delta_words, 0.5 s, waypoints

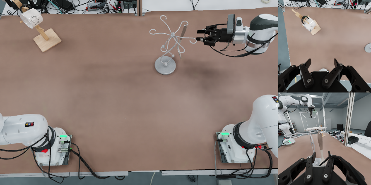R 327 769 654, -94 25 22, 24 4 97, 52. L -522 524 621, -3 100 -6, 100 4 9, 89. Camera 1031, -2 93 37, 100 2 0

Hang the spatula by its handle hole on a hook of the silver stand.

R right 17 down 6 near 13 tipright 2 close 1
